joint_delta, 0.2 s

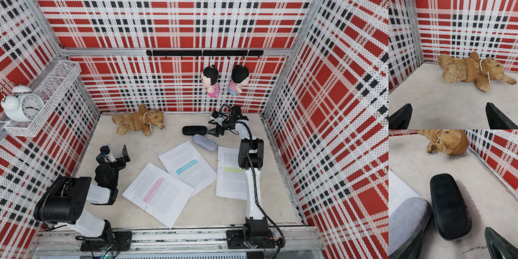R joints -1 157 138 -44 -62 -60, 587 -167 62, 23 88 -42, 97 -25 0, 78. L joints -2 91 13 77 -11 -3, 375 326 148, 99 17 -4, 17 -98 4, 92. Camera -112 -52 899, 63 -2 -78, -2 -100 1

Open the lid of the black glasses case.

R501503505489500496499
